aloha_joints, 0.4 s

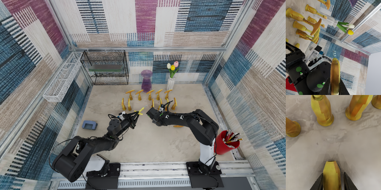R joints 46 112 66 -24 30 59, 339 -73 25, 55 -15 -82, -29 -96 -2, 29. L joints -28 75 13 62 16 -114, 292 94 192, 71 -70 -2, 31 29 90, 12. Camera -113 60 883, 63 0 -78, -1 -100 -1
[-0.494, 1.313, 0.225, 1.087, 0.285, -1.998, 0.13, 0.805, 1.957, 1.143, -0.426, 0.532, 1.022, 0.32]

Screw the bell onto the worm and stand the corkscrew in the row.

[-0.494, 1.313, 0.225, 1.087, 0.285, -1.997, 0.00, 0.803, 1.985, 1.139, -0.431, 0.536, 1.013, 0.00]
